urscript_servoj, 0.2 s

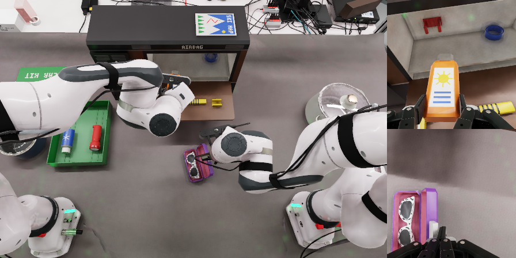R joints 69 2 -6 -151 -23 158 72, 214 -123 106, 19 4 -98, 22 -98 0, 0. L joints -51 8 -5 -123 71 140 -102, 442 45 260, 73 -4 -68, -11 -99 -7, 51. Camera -57 0 1049, 39 -4 -92, -3 -100 3
servoj([1.2028, 0.0272, -0.1101, -2.6356, -0.4054, 2.7495, 1.2583]) # right
rq_move(254) # right
servoj([-0.8887, 0.1468, -0.0949, -2.1506, 1.2349, 2.4407, -1.7794]) # left
rq_move(109) # left

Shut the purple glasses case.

servoj([1.2155, 0.0900, -0.0923, -2.5669, -0.3507, 2.7279, 1.2550]) # right
rq_move(255) # right
servoj([-0.8655, -0.0148, -0.0912, -2.2888, 1.0983, 2.4936, -1.5699]) # left
rq_move(162) # left
